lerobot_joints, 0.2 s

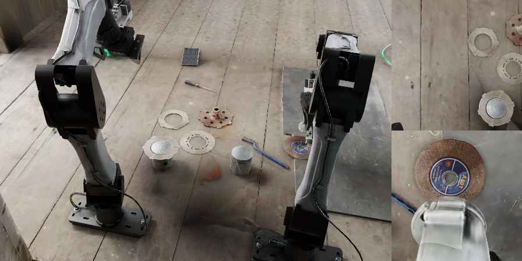R joints -5 109 94 -77 1 -20, 347 -254 115, -5 0 -100, 27 -96 -1, 47. L joints 12 77 98 -83 6 11, 279 272 299, 46 0 -89, 0 -100 -1, 92. Camera -506 -101 787, 74 16 -66, 22 -98 0
{"right_j1.pos": -4.5, "right_j2.pos": 108.8, "right_j3.pos": 94.3, "right_j4.pos": -77.3, "right_j5.pos": 0.9, "right_j6.pos": -19.9, "right_grip.pos": 51, "left_j1.pos": 11.8, "left_j2.pos": 76.8, "left_j3.pos": 97.8, "left_j4.pos": -83.1, "left_j5.pos": 6.1, "left_j6.pos": 10.5, "left_grip.pos": 100}

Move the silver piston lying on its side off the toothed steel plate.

{"right_j1.pos": -9.7, "right_j2.pos": 108.2, "right_j3.pos": 95.6, "right_j4.pos": -77.1, "right_j5.pos": 1.2, "right_j6.pos": -22.6, "right_grip.pos": 39, "left_j1.pos": 11.8, "left_j2.pos": 76.8, "left_j3.pos": 97.8, "left_j4.pos": -83.1, "left_j5.pos": 6.1, "left_j6.pos": 10.5, "left_grip.pos": 100}
